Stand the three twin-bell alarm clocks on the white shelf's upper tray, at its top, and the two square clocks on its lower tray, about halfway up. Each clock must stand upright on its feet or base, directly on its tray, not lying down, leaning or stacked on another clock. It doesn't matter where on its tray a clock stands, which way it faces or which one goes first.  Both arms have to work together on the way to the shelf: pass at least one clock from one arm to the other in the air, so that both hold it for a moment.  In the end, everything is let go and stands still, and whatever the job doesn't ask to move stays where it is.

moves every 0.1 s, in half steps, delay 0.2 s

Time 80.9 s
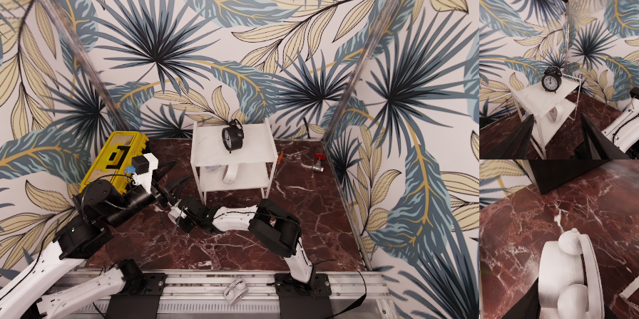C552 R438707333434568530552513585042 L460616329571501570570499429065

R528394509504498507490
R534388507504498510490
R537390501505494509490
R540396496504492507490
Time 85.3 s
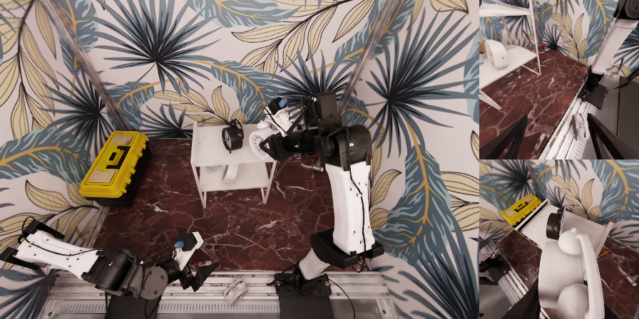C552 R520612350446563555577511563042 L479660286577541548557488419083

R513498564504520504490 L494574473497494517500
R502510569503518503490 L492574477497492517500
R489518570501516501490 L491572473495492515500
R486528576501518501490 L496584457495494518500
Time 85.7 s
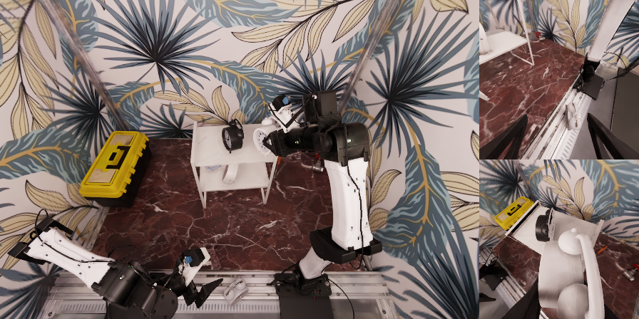C552 R523613355450564559582513556042 L481669278576547545556486418083

R485516563504514502490 L491572473499494517500
R478514561506510503490 L488572476499494517500
R474506560508508503490 L487570474498492515500
R469512564508506503490 L491582461498494518500
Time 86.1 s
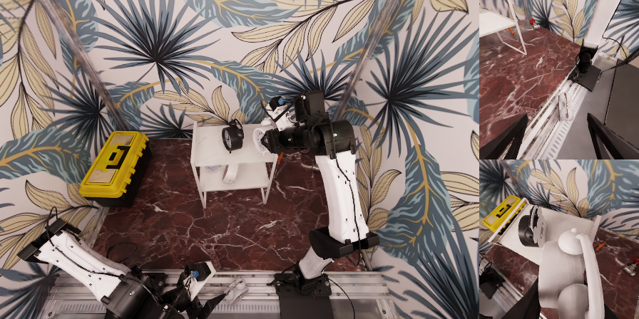C552 R523619361456567559586514549042 L483677270574553541556485418083

R473510556508504503490 L489566477501494516500
R478512550508502503490 L489556483501494513500
R481506545508502503490 L489548483498494510500
R480502540510500502490 L491552478500496511500
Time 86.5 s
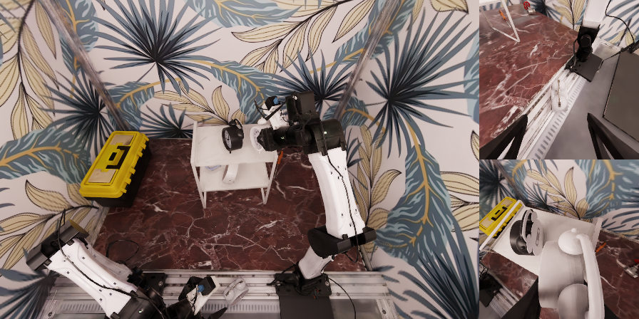C552 R520622366457567560587514546042 L484686262571559539556486419083

R480496535511500503490 L491548481500496511500
R480498532510500505490 L492536488500496508500
R483504529508500503490 L492524497501496507500
R486502526511500503490 L493516504503496506500
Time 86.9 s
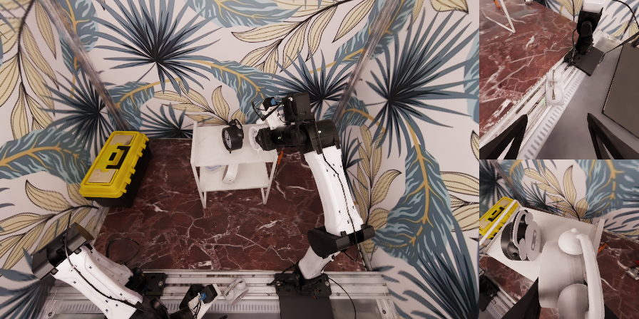C552 R519625368458568560588514546042 L484692258569562538557485419083

R487498521513500505490 L491512508505498506500
R488486517515498505490 L491512508505498506500
R491492511511498503490 L491512508505498506500
R490498512508498503490 L490512510507498507500
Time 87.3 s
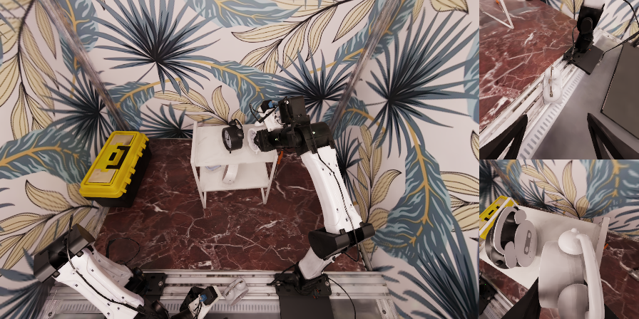C552 R518629370458567561588514545042 L484694257569563537558484420083

R491502511507498502490 L490512510507500507500
R491504511 L491508508505500506500
R491502511 L493506507504500504500
R491502508 L494504505
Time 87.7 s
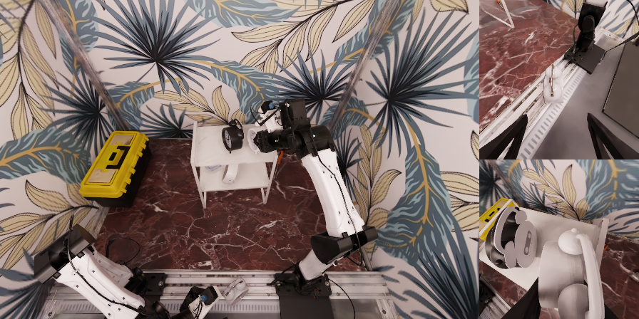C552 R518629371457565562588514546042 L483694257568563538559485420083

R491502508 L496504504
R491502508 L497502503
R493502507
R493502507
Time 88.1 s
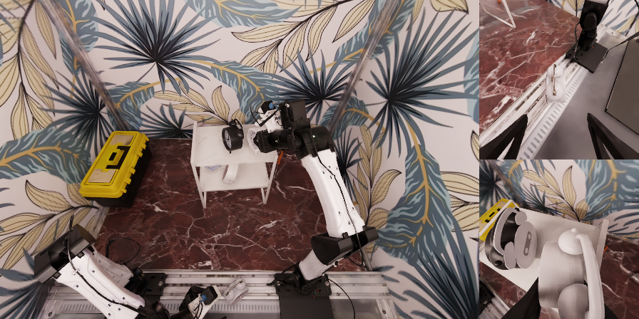C552 R518629371457565563588514546042 L483695257567564539559487420083

R494502508
R496502507
R497502506
R498502507
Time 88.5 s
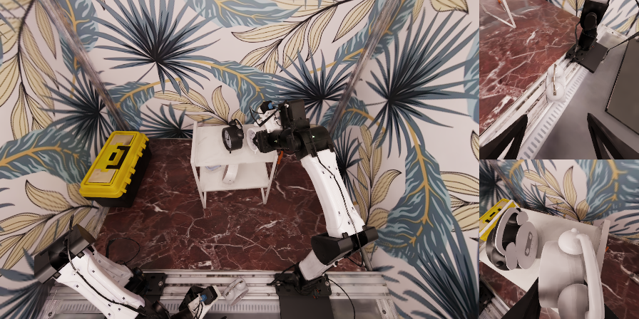C552 R517629371457565563588514546042 L483695257567564539559487420083

R498502507
R498502507
R498502504
hold
hold
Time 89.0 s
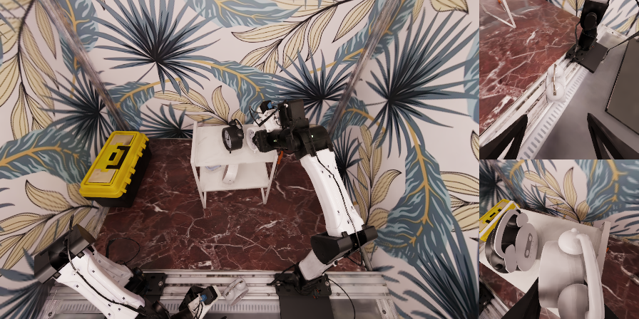C552 R517629372456564563587513547042 L483695257567564539559487420083

hold
R501502499500500500528
R501502499500500500528
R501502499500500500521
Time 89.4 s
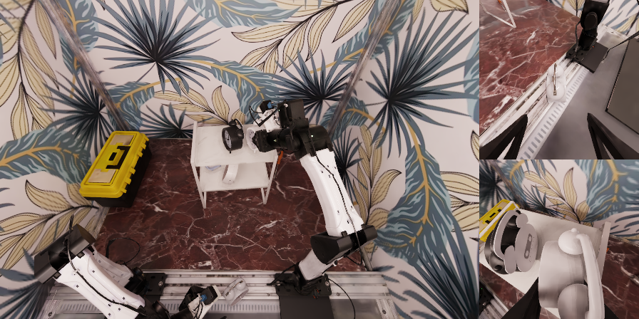C552 R517629372456564563587513547045 L482695258566564539559487420083

hold
hold
hold
R501496499
R501496499
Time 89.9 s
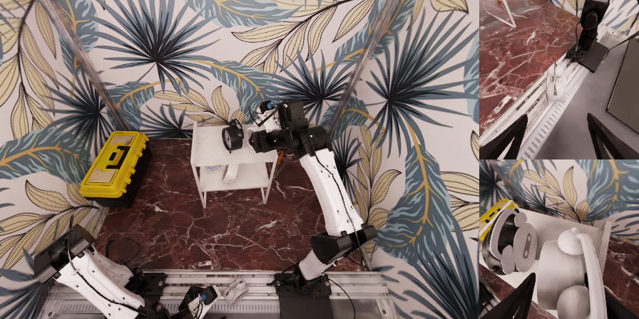C552 R517630372457565563587513547068 L482695258566564539559487420083

R501494499
R501496499
R501496499
R501496499
R501496499
R501496499
R501496499
R500496497
R500496497
R500496497
R501496499
R510484488 L514514509
R519474477 L525528518500498500500
R530456456 L536542524
R539440442 L546550523
R529452449 L535536508
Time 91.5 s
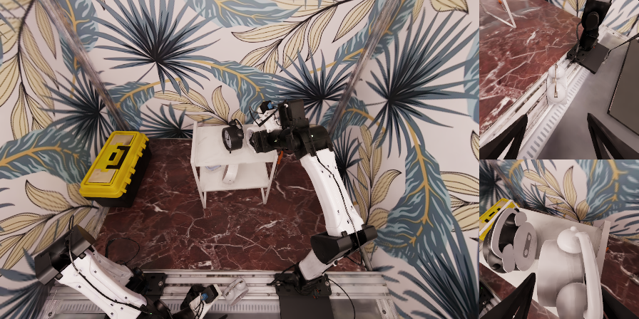C552 R518629371457565563588513546068 L484697259566563540560487421083

R525462444 L538532503496506498500
R520480448492498500500 L540530501496506498500
R520486457490498498500 L538532506496506501500
R512492469493498498500 L534534507496506501500
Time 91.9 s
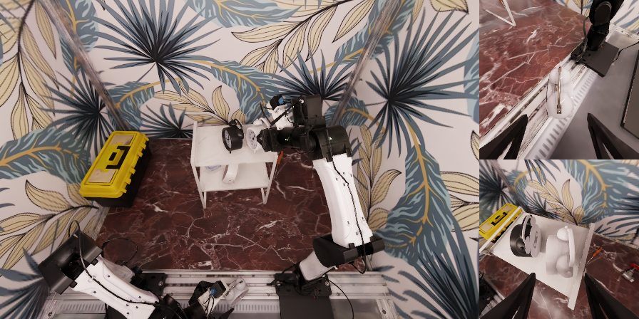C552 R523619365457562566588512546068 L488703263566563542561489421083

R504506480492498500500 L530528502494506500500
R500516489492498500500 L528526501494506500500
R499512493492498500500 L527524500496506501500
R499512493493498501500 L521518499496504501500
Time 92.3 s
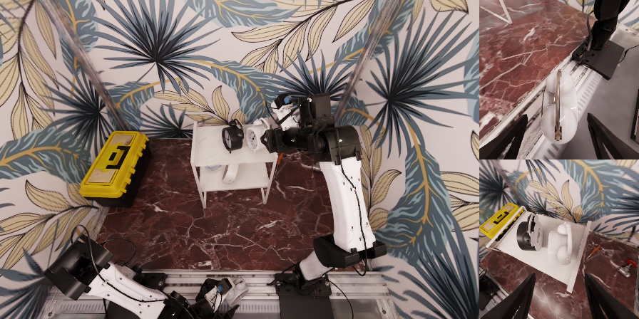C552 R525616361457562566588512546068 L492708265565563542561489421083

R499510493494498500500 L518516499496504501500
R499508496 L518516499496504501500
R499506499 L518518502
R499504499 L514516500496504501494
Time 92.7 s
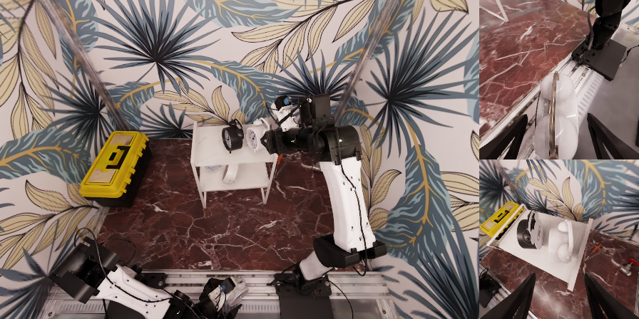C552 R525617360457563564588513546068 L495710266566563542560489421083

L511512498496504501494
L507508496496504501491
L506508497497504503494
L504508496497504503491
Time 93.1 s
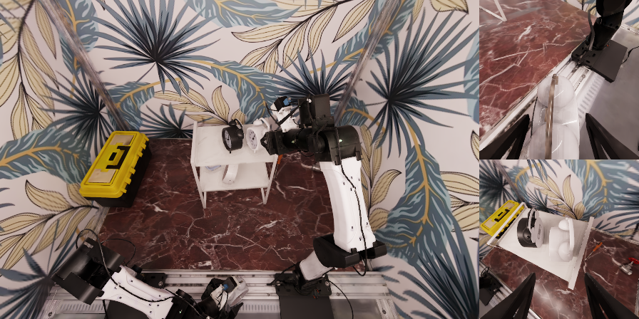C552 R525618360457564563587513547068 L496711266566562541560488421075

L504508496497504503494
L502506496497504503491
L500504497499502501494
L500500497499502501491
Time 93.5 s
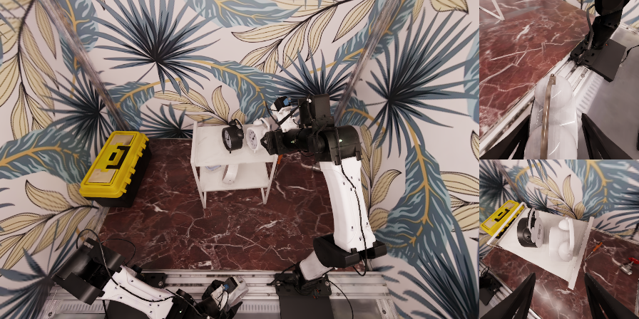C552 R525618360457564563587513547068 L496711266566563540560488421066

L499500499499500501494
L499500499500500500492
L500500500500500500494
L500500500500500500470
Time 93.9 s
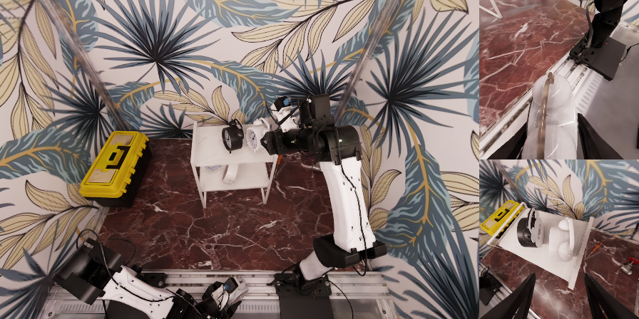C552 R525618360457564563587513547068 L496712265566564539559488420053

L500500500500500500472
L500500500500500500480
L500498500500500500480
L500500500500500500480
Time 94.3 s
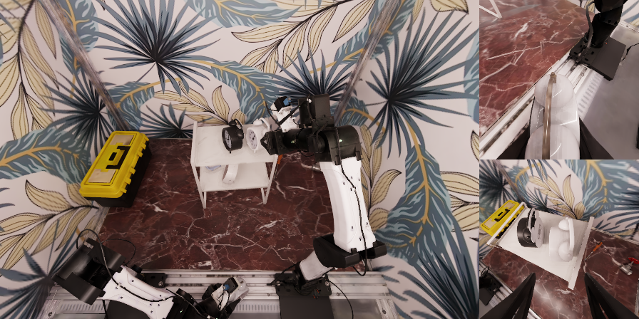C552 R525618360457564563587513547068 L496712265566564539559488420043

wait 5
L500482500
L500464500
L500434506
L502406511499496499490
L509374527499492493490
L508360544499488490490
L496360564502486493490
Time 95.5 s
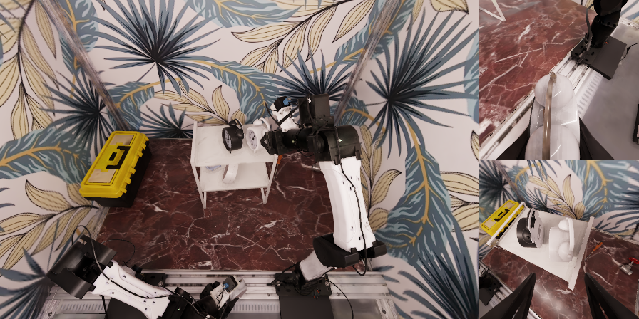C552 R525618360457564563587513547068 L495706266564566539559490420043

L487364575503486497490
L482368580504486499490
L480368581503486500490
L476370583503486500490
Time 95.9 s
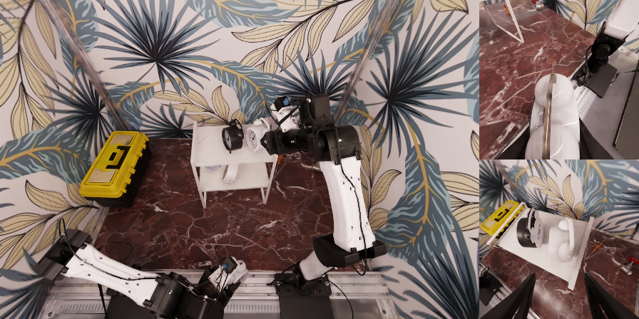C552 R525618360457564563587513547068 L496686276563564544565487425043

L474368584503486497490
L472370584503486497490
L469370584503486497490
L469370584503486497490
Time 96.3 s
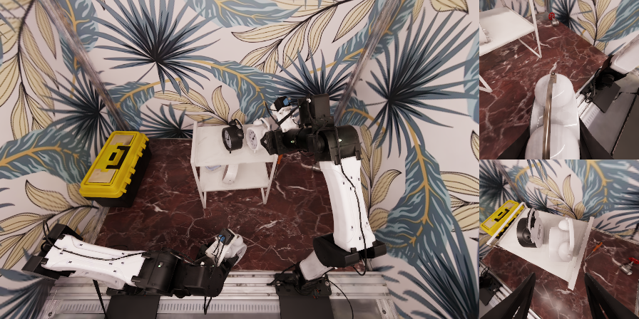C552 R525618360457564563587513547068 L493666292557564551573488433043

L469372584503486497490
L467378582503486497490
L467388582503488500490
L466394584503488500490
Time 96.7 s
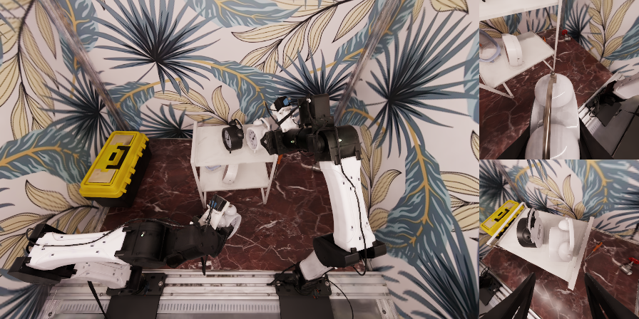C552 R525618360457564563587513547068 L489646307553562558580486442043

L464394585503488500490
L463398586503488497490
L462402588503488497490
L460422581501490499490
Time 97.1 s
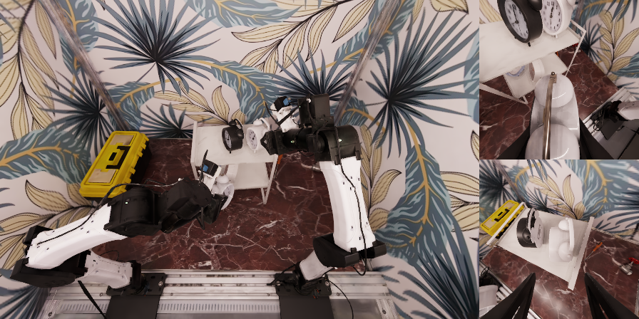C552 R525618360457564563587513547068 L484630323546562563586487451043

L465438571501492499490
L468452563500494500490
L467462564500494500490
L466468570501494499490
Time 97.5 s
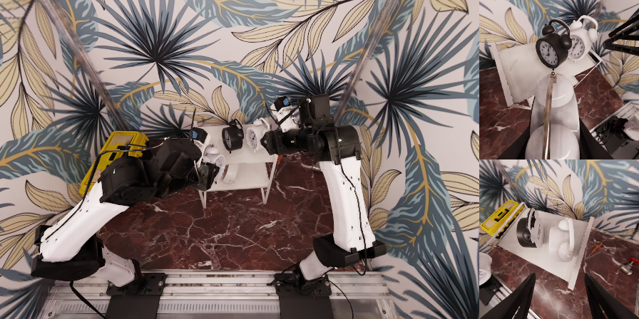C552 R525618360457564563587513547068 L479622337540562567590487458043

L465474568501494499490
L472482570501496499490
L482488572502496496490
L491492558
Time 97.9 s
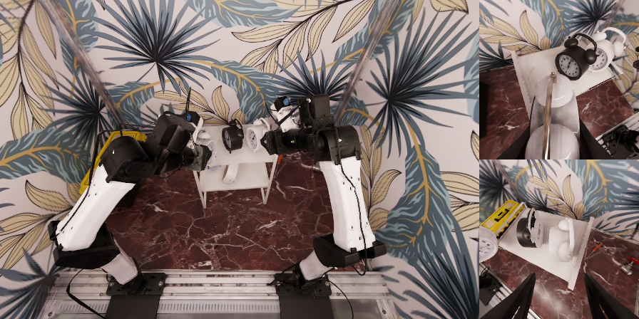C552 R525618360457564563587513547068 L472620349533565568593489465043

L505498553506502495490
L517494547507504493490
L521488540510504490490
L524494540510504490490
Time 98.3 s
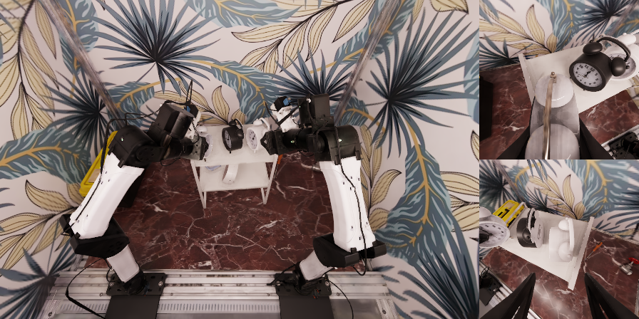C552 R525618360457564563587513547068 L469624359529569567595490469043

L524492535513502488490
L520486528513502488490
L516480520515502486490
L507484510512502489490
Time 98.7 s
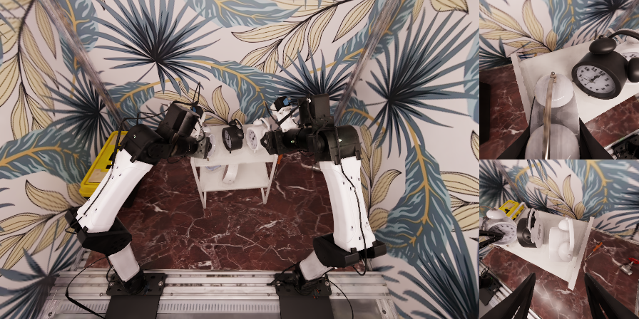C552 R525618360457564563587513547068 L472629365529569566594490468044

L501488504510502490490
L500488503507502493490
L501494501506502495490
L501500501504502496490
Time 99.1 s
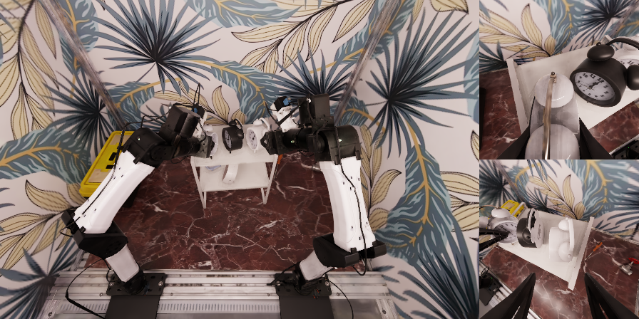C552 R525618360457564563587513547068 L472629366531566568594489468044

L500504500
L499504499
L499504499
L499504499
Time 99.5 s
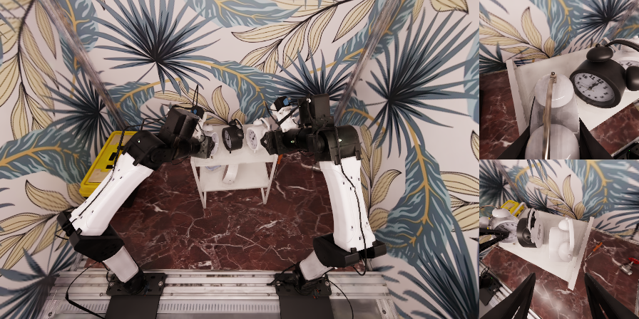C552 R525618360457564563587513547068 L473630366533564570594488467044

L497504497
L496504496
L496504496
L497504497
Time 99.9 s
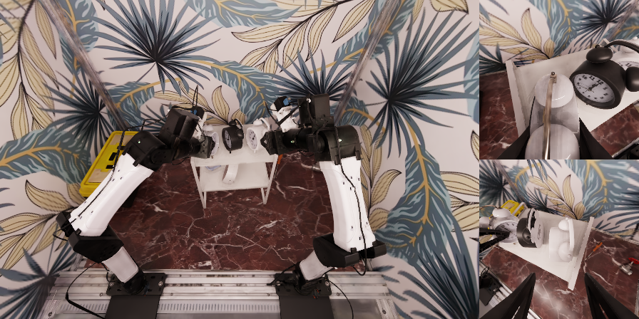C552 R525618360457564563587513547068 L473630366533564570594487467044

L497504497
L497504497
L497504497
L497504497
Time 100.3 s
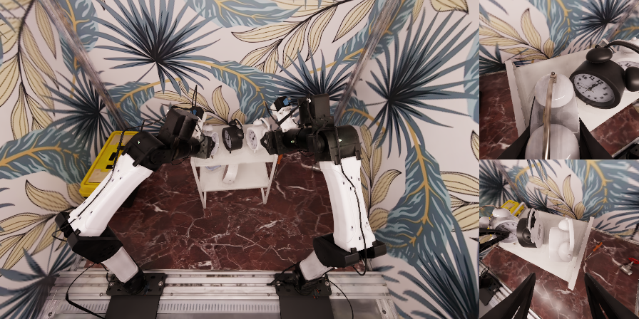C552 R525618360457564563587513547068 L473630366534563570593487467043

L497504497
L497504497
L497504497
L497504497499500501526
L497504497499500501526
L497500497500500500520
L503482503504498493500
L504480504504498493500
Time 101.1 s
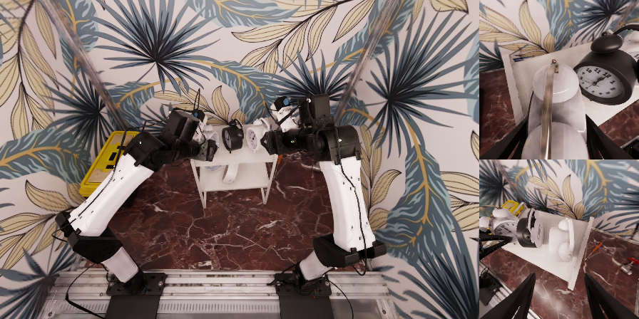C552 R525618360457564563588513547068 L472633365532567567594490466068

L504480504504498493500
L504480504504498493500
L504482504504498493500
L503486503504498493500
L503490503
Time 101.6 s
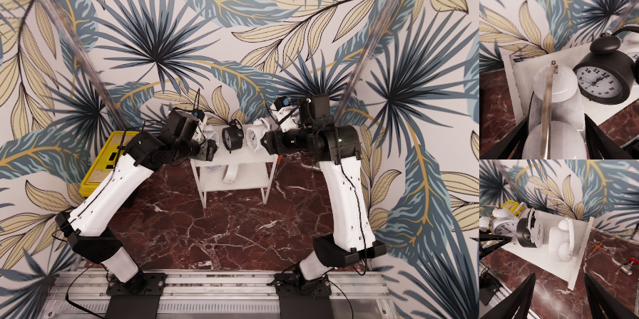C552 R525618360457564563588513547068 L472632365532566568593489466068

L503490503
L501492501
L501494501
hold
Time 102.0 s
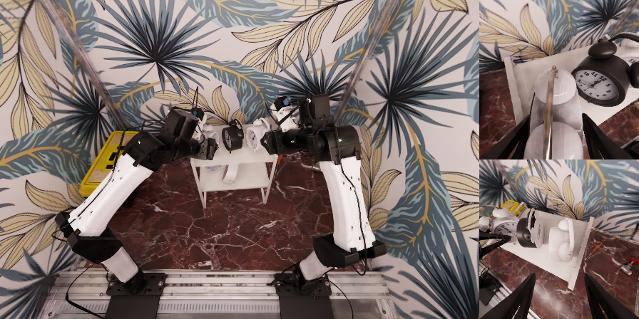C552 R525618360457564563588513547068 L472631366533565569594488467068

hold
hold
hold
hold
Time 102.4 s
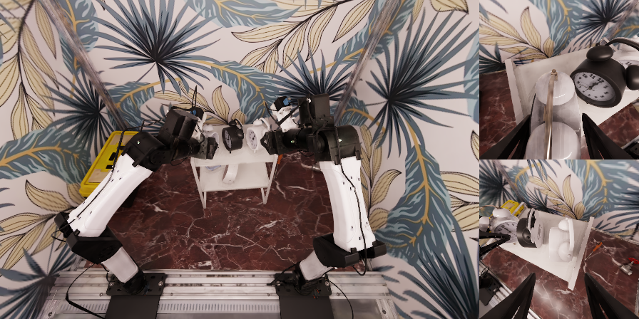C552 R525618360457564563588513547068 L473630366534564569593487467068

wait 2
L495492486
L491480473
L482464454
L471448440
L467438427
L462440424
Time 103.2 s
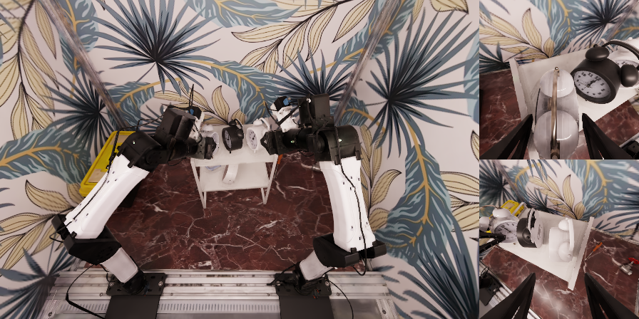C552 R525618360457564563588513547068 L471627363534563570593486467068

L460452428496498507500
L460468433493498510500
L472496455490498512500
L487524477488498514500
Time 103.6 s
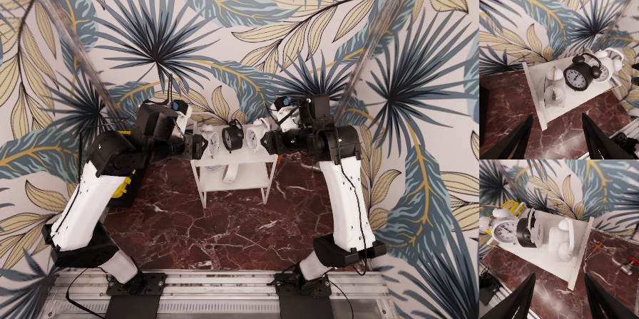C552 R525618360457564563588513547068 L465611351538558572592483465068

L500544497487498518500
L508544503488500517500
L508534503491500514500
L508528503493500510500
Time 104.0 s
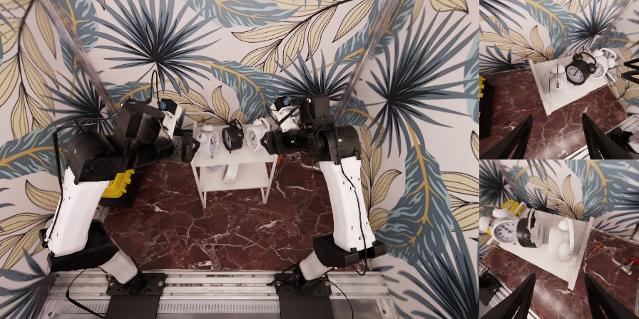C552 R525618360457564563588513547068 L463610348536560572593484466068

L508520503496500507500
L504510502
L501504501
L501504501
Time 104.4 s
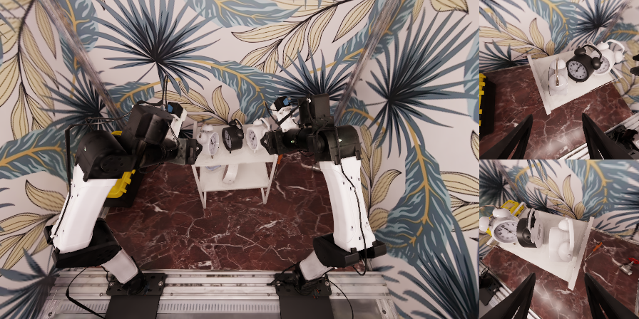C552 R525618360457564563588513547068 L464613348534563570593487467068

L501504501
hold
hold
hold
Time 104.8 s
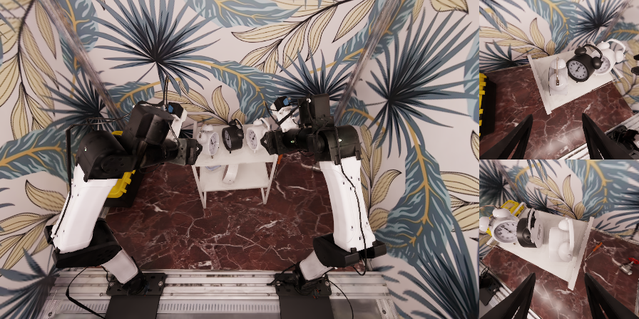C552 R525618360457564563588513547068 L464613348533564570594487467068

hold
hold
hold
hold
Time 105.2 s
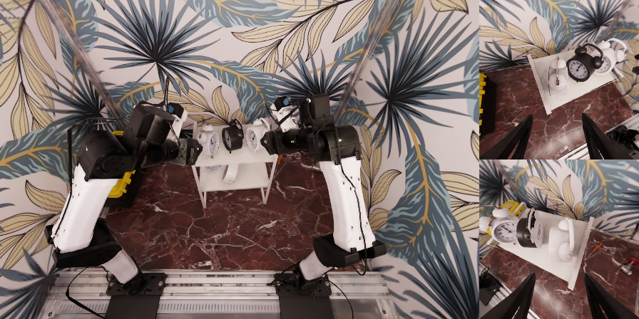C552 R525618360457564563588513547068 L464614348533564569594487467068

hold
hold
hold
hold
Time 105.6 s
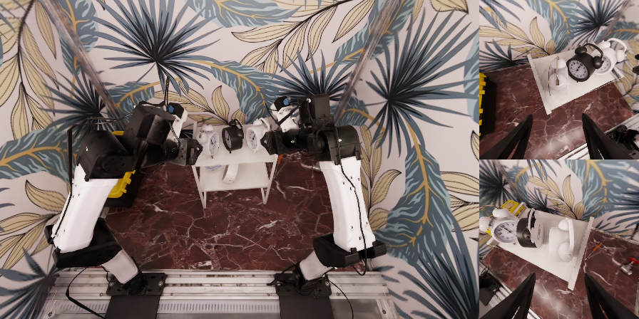C552 R525618360457564563588513547068 L464614348533564569594487467068

hold
hold
hold
hold
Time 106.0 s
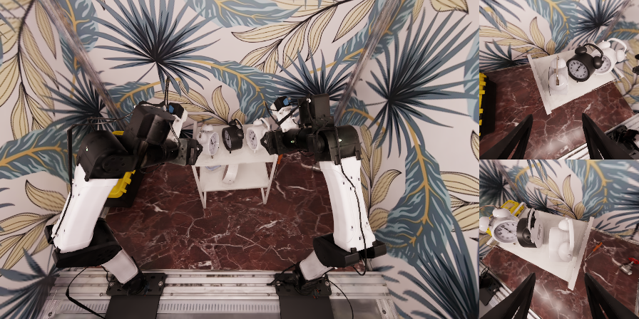C552 R525618360457564563588513547068 L464614348533564569594487467068

done
